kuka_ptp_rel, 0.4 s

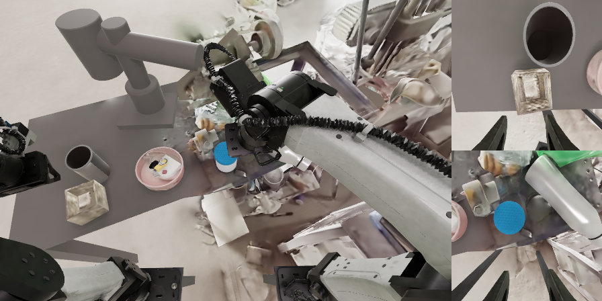R joints 38 87 84 -67 13 28, 289 -47 217, 40 3 -91, 12 -99 2, 41. L joints 47 85 77 -69 7 28, 221 434 182, 25 9 -97, 32 -95 0, 41. Camera 22 1 623, 53 0 -85, -1 -100 -1

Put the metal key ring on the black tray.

R: PTP_REL {A1 6.82, A2 7.29, A3 3.16, A4 2.55, A5 1.70, A6 5.29}
R: GRIP(40.2)
L: PTP_REL {A1 0.01, A2 -0.07, A3 -0.04, A4 -0.01, A5 0.01, A6 0.02}
L: GRIP(40.4)
